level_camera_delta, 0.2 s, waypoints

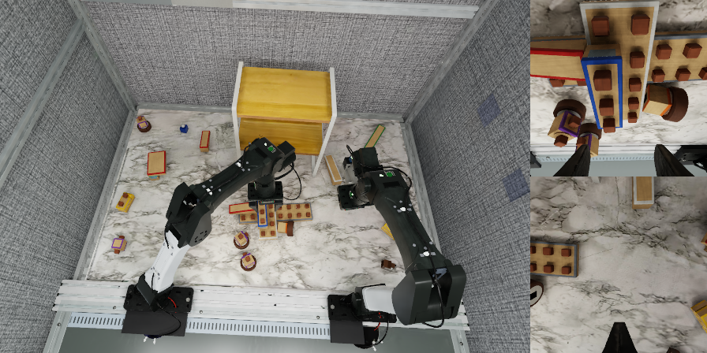R 267 822 368, -4 97 25, 99 1 14, 0. L 21 865 358, 6 97 -25, 100 -5 5, 53. Camera 981, 2 88 48, 100 -2 0

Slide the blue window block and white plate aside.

R503499500499500499500 L491501497498499504499
